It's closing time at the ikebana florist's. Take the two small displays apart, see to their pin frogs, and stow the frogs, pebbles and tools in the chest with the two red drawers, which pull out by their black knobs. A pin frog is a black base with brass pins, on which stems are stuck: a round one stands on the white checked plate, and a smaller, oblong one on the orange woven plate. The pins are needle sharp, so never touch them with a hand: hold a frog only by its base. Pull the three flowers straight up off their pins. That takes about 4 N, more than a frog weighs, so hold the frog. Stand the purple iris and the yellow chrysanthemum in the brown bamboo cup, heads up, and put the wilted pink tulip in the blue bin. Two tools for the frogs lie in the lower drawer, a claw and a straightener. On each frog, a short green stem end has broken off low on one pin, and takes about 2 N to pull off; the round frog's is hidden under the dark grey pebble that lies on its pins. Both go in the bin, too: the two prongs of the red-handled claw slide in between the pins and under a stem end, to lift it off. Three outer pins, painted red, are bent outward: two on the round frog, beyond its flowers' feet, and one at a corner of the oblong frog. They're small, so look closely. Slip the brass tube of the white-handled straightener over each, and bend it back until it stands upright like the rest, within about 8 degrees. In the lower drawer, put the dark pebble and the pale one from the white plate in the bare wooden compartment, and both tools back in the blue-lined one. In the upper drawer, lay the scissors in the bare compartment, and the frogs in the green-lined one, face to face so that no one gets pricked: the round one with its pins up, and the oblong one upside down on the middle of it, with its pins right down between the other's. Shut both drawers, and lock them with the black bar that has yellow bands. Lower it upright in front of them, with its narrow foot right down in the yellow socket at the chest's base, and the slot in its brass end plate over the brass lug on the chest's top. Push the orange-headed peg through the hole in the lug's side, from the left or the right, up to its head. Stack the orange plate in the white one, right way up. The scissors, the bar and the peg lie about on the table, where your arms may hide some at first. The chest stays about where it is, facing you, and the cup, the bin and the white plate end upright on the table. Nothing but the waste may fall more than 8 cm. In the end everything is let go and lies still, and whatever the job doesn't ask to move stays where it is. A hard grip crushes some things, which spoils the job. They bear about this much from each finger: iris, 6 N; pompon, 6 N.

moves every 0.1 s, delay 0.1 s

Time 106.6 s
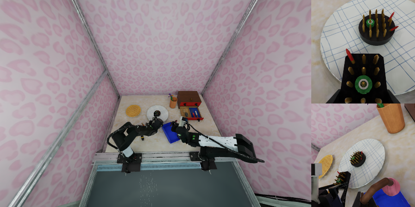C550 R539681343474534590584554504008 L497709362501563578600505495048

R498525477505509492500
R496524482504507492500
R497519486504505493500
R501517493503504494500
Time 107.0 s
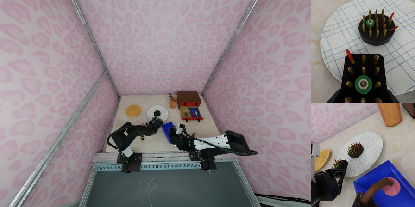C550 R535688334477533592587549504008 L497709362501563578600505495048

R504516497503504494500
R505516500502503494500
R506517500502503494500
R506515500501502494500
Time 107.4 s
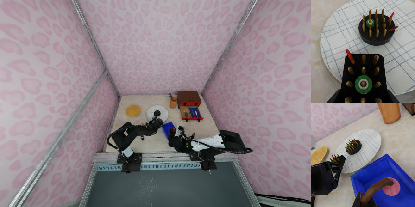C550 R534692333479532592588547504008 L497709362501563578600505495048

R505514500501502494500
R505514499501501494500
R505515499501501494500
R505514499501501494500
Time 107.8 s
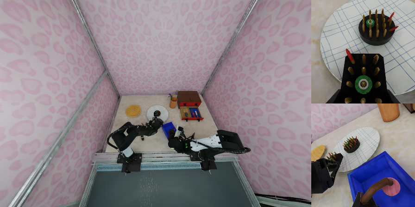C550 R535694333479533592589546504008 L497709362501563578600505495048

R504511500501501494500
R504508500501501495500
R504508500501501494500
R505508500501501494500
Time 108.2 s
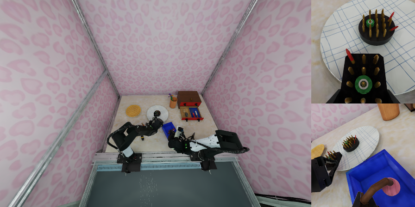C550 R535696332479533592588547504008 L497709362501563578600505495048

R505508500501501494500
R505506500501501494500
R504503500501501496500
R503501500501501497500
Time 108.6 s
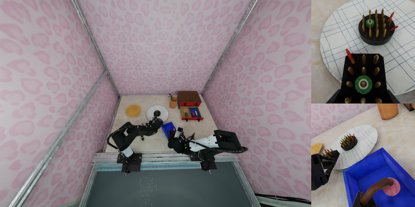C550 R535697332480533592590544504008 L497709362501563578600505495048

R503501500501501497500
R502501500
hold
hold
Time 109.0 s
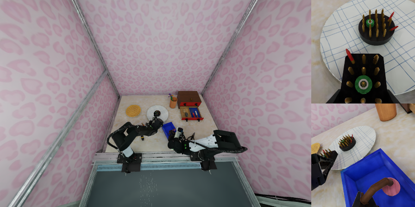C550 R536698332482533593591542503008 L497709362501563578600505495048

hold
hold
hold
hold
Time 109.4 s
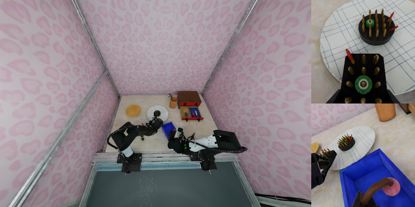C550 R536698332482533593591541503008 L497709362501563578600505495048

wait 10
R500500500500500500532
R500499500500500500532
R500499500500500500519
hold
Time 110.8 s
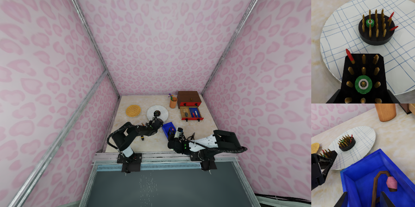C550 R536698332482533593591542503038 L497709362501563578600505495048

R505494495497497493500
R510489489494493486500
R519485499491492487500
R528488511489491488500
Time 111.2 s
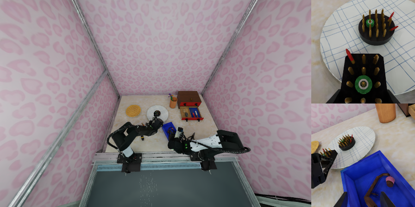C550 R537694331481535592593537505039 L497709362501563578600505495048

R531498517488492488500
R532505519488491487490
R530510517488490487490
R530509517489490489494
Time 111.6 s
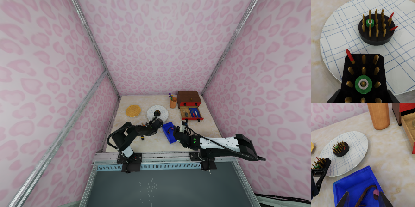C550 R547687339482542589594533503032 L497709362501563578600505495048

R528508517489489491500
R526508517489488492500
R524508518490488493500
R521507518491487494500
